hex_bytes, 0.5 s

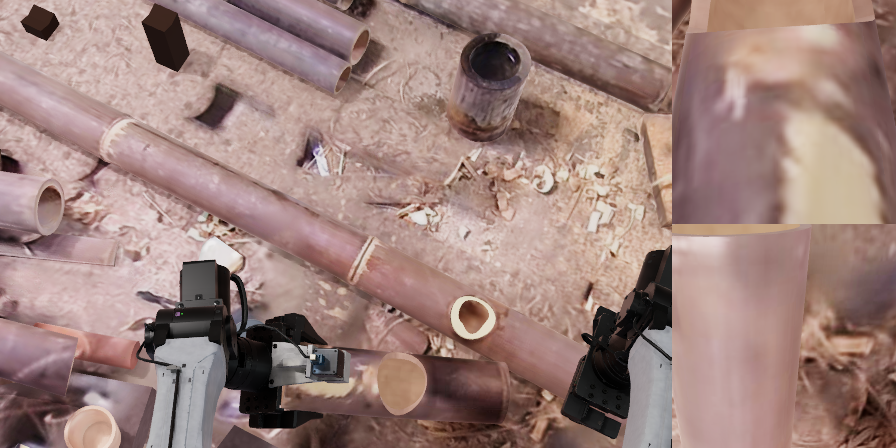R 307 972 185, -4 100 -2, -43 -3 -90, 94. L -26 988 191, 69 73 0, -6 6 -100, 85. Camera 1099, 0 93 37, 100 0 0

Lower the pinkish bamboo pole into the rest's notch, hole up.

8647FA8968308208460108047F97FD8017F18078A6
